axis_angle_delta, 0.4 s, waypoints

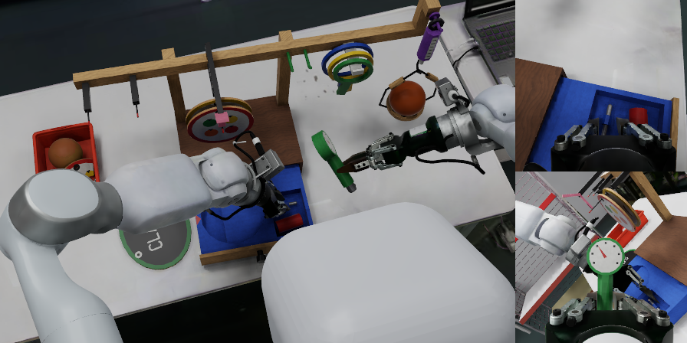R 440 -216 236, 6 93 -37, 65 -32 -69, 22. L 475 -121 42, 8 -46 -89, -99 -17 0, 25. Camera -31 79 1314, 42 -12 -90, -27 -96 0

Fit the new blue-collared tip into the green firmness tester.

right position: 0.0 0.0 0.0; gripper: 0.0
left position: 0.2 -0.1 -0.3; rotation: -0.25 0.31 0.92 0.3; gripper: 0.0
